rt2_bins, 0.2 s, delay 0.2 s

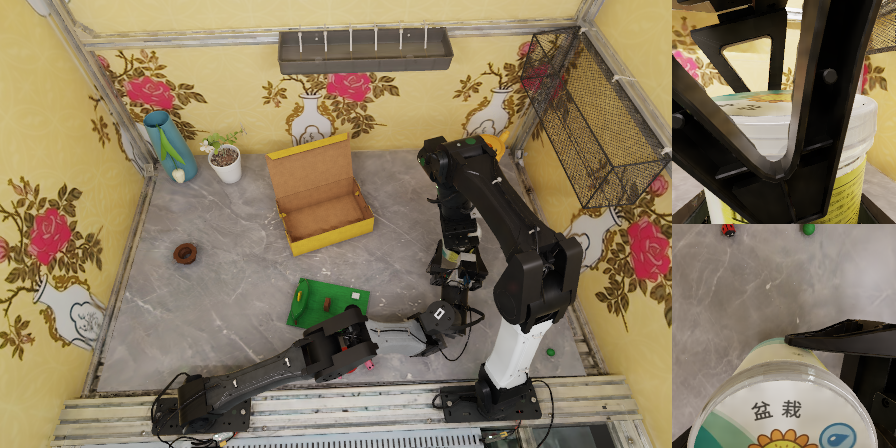R 318 -262 193, -3 -29 -96, -100 5 1, 87. L 309 -269 144, 95 -20 25, -20 -98 -2, 72. Camera -122 11 919, 55 0 -84, -3 -100 -2

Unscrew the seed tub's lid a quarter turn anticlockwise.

0 129 130 130 149 125 115 7 128 128 128 128 128 128 164
